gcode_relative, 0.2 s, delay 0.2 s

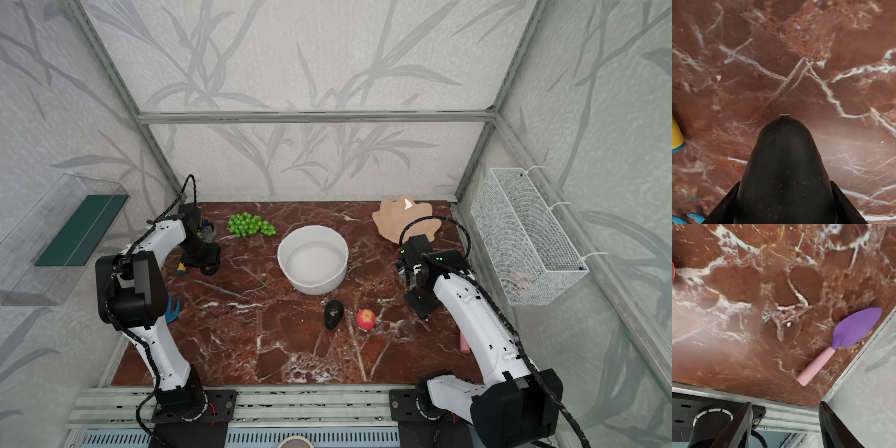R 200 -300 166, 13 -22 -97, 50 -83 26, 47. L 391 355 69, 13 1 -99, 1 -100 0, 57. Camera -126 -63 886, 64 0 -76, 0 -100 0

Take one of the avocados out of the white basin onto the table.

T1 G91 G1 X0.0 Y0.0 Z0.0 A0.0 B0.0 C0.0 S46.2
T2 G91 G1 X0.3 Y-0.1 Z0.1 A0.1 B-0.1 C0.2 S50.3
